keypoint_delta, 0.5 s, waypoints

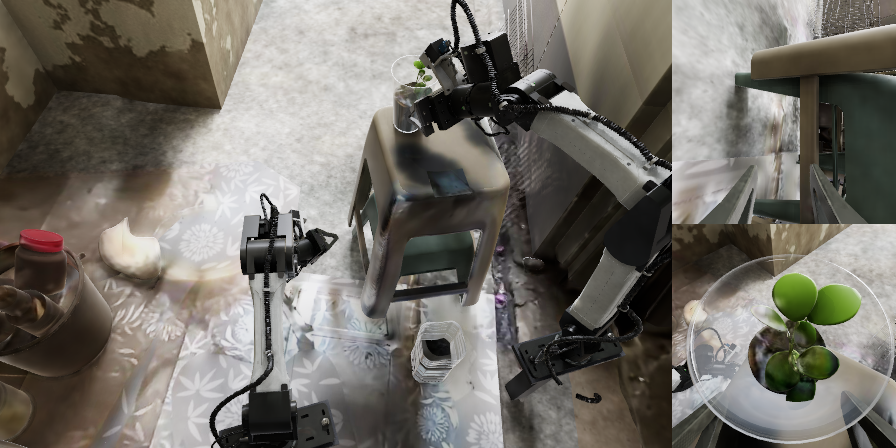R 181 633 695, -47 64 61, 79 -1 61, 93. L -15 1091 659, 69 46 55, 53 -85 5, 43. Camera 1264, 0 84 55, 100 0 0

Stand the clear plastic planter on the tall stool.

R542500403485493424402484474 L500501500499503499504496499
